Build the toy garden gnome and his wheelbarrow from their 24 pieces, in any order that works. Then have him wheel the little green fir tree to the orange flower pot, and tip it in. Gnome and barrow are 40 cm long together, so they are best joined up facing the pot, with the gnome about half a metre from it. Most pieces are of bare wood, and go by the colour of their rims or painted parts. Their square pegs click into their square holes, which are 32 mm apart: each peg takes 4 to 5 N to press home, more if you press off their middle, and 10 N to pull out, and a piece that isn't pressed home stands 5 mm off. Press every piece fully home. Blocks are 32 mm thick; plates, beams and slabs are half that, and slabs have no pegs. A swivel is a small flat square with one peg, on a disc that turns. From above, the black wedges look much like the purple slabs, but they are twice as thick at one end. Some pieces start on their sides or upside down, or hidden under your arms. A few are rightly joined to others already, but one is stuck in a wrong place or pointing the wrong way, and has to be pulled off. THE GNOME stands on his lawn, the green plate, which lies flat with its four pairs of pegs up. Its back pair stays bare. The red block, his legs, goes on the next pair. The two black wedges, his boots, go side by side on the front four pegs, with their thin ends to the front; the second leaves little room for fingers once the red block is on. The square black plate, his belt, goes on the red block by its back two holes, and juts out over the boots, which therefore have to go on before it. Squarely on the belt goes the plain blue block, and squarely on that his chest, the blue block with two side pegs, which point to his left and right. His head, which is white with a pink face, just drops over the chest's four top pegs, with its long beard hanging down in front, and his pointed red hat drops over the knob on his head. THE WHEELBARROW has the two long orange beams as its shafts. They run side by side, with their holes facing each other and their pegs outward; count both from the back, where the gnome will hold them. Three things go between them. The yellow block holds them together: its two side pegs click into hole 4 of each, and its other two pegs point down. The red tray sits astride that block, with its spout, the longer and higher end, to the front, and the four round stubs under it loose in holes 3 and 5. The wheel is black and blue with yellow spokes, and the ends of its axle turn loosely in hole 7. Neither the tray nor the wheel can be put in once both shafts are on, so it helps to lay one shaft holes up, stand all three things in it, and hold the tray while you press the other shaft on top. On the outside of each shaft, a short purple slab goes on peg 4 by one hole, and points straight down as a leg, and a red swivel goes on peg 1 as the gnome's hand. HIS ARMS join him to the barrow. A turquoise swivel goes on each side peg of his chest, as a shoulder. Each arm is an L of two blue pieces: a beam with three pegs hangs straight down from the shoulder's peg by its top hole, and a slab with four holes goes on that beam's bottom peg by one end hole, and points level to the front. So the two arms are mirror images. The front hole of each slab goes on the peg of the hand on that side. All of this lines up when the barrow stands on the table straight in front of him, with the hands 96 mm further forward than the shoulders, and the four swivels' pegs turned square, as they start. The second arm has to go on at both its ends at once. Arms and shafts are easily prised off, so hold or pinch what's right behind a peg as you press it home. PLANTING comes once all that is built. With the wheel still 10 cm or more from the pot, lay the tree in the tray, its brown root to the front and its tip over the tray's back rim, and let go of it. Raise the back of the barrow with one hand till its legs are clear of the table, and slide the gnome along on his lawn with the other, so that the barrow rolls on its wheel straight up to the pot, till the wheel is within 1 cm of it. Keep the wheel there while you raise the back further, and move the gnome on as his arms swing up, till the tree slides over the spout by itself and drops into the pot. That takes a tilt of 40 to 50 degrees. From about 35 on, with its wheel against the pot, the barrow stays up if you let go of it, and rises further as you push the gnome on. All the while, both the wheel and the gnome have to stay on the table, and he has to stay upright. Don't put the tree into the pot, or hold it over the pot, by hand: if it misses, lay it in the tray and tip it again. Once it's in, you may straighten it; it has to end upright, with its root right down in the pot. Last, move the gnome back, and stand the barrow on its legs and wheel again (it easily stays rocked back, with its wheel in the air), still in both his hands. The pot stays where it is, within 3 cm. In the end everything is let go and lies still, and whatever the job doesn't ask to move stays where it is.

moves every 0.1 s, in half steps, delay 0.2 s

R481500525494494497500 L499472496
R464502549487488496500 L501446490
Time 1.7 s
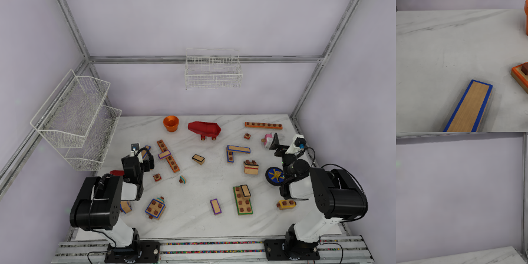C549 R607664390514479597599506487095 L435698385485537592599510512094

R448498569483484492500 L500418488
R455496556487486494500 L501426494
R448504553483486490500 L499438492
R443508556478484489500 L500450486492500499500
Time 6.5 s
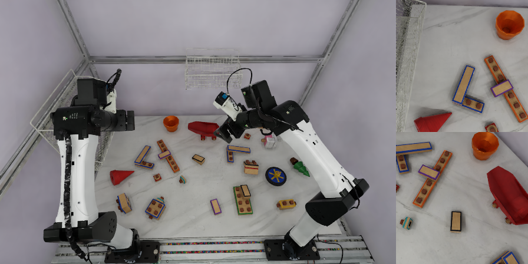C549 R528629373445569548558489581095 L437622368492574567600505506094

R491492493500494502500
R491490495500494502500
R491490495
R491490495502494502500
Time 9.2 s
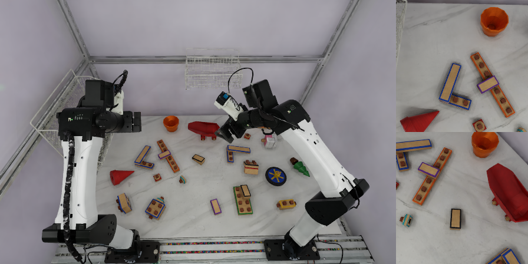C549 R530629374447570548558489580095 L445623367499575566600501501094

R571484507496526502500 L584512463493514481500
R586484507496532502500 L581516459492514483500
R594484506494536503500 L579514458492514483500
R597484502494538503500 L578514452490512483500
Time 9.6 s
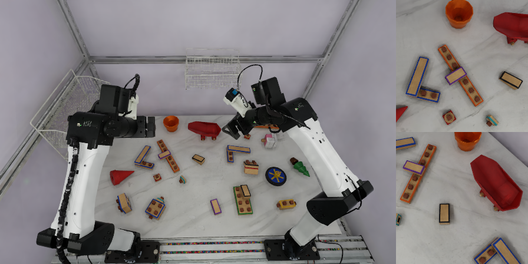C549 R538629377451570552566491574095 L459624362512575565599492492094

R596488498494538503500 L576514448490512483500
R594488496494538503500 L572516446490512483500
R594490492492538503500 L567518443488512483500
R592490490492540503500 L565516439486512484500
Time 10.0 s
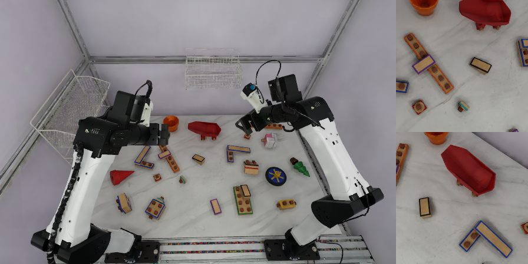C549 R552627379460570558578493562095 L473625355524576560597483483094

R591492488495538505500 L565514439486512484500
R590488482497538504500 L560518434484514486500
R590486478497540504500 L555520428484514486500
R586488477497538504500 L551518427484514488500
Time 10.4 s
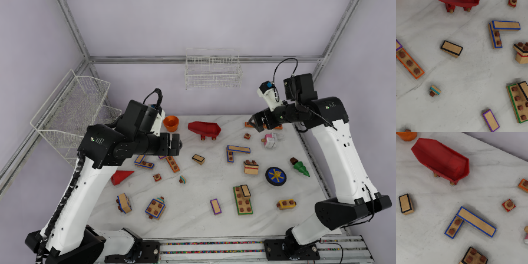C549 R566626379469572562588496547095 L483627346535577553594474476094

R585492475495538505500 L549518423482514488500
R583494473495538505500 L543516426482512488500
R575496472495536505500 L537520431483510492500
R557496473494528503500 L525518446485506494500
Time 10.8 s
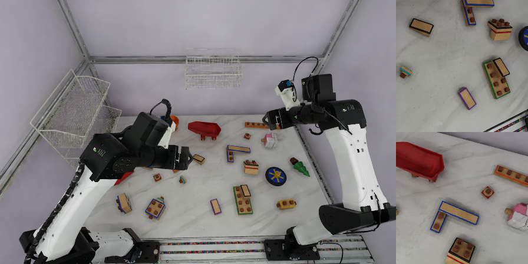C549 R580624377480572566596499529095 L493629332546578543588465468094

R549498474496526502500 L514512468490502497500
R543498474496524502500 L504510485494500499500
R543496476498522502500 L501508494
R539496477498520502500 L501508494
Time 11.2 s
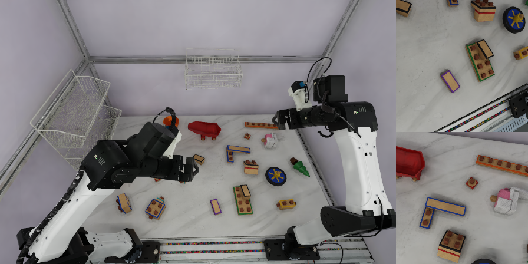C549 R587623375486573567598501519095 L496630326550578538586461467094

R534498480498518502500 L501506496
R530500480498516500500 L501506496
R528498480498516500500 L501506496
R528498480498516500500 L501506496
